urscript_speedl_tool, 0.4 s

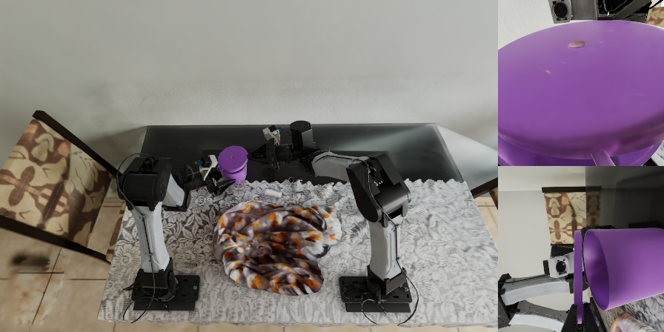R -10 741 475, -98 22 4, 21 98 -4, 6. L -97 823 468, 91 12 40, 40 1 -91, 93. Camera 869, -2 86 51, 100 2 0

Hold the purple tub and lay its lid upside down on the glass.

speedl(in_tool([0.010, -0.027, -0.029, 0.03, 0.04, -0.05]), a=5) # right
rq_move(255) # right
speedl(in_tool([0.005, 0.002, 0.006, -0.03, 0.01, 0.03]), a=5) # left
rq_move(93) # left
